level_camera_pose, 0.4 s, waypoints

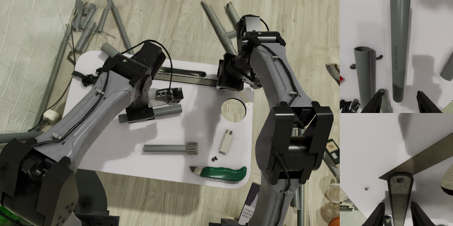R 163 744 295, -24 97 2, -13 -1 -99, 39. L -78 685 188, 0 100 -1, 19 -1 -98, 52. Camera 759, 0 97 25, 100 0 0
R541686324476597502487499401039 L480671297500600499519499402052

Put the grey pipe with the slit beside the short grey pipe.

R541679323479598499497499400040 L480680297500600499519499402052
